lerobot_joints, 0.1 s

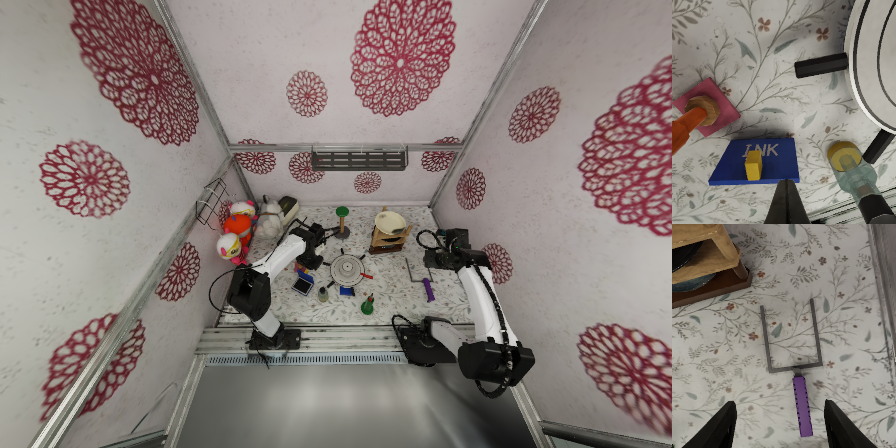R joints -10 62 62 -63 -2 -1, 246 -343 201, 46 -7 -88, -15 -99 0, 59. L joints -27 95 75 -69 1 2, 264 164 118, 2 -3 -100, -50 -87 1, 0. Camera -129 58 897, 64 0 -77, -1 -100 -1
{"right_j1.pos": -10.0, "right_j2.pos": 61.7, "right_j3.pos": 61.9, "right_j4.pos": -63.5, "right_j5.pos": -1.5, "right_j6.pos": -0.7, "right_grip.pos": 63, "left_j1.pos": -26.9, "left_j2.pos": 95.1, "left_j3.pos": 75.1, "left_j4.pos": -69.0, "left_j5.pos": 0.7, "left_j6.pos": 2.1, "left_grip.pos": 0}

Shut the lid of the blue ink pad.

{"right_j1.pos": -10.0, "right_j2.pos": 61.7, "right_j3.pos": 61.9, "right_j4.pos": -63.5, "right_j5.pos": -1.5, "right_j6.pos": -0.7, "right_grip.pos": 64, "left_j1.pos": -26.7, "left_j2.pos": 95.7, "left_j3.pos": 74.3, "left_j4.pos": -69.5, "left_j5.pos": 0.2, "left_j6.pos": 0.8, "left_grip.pos": 0}
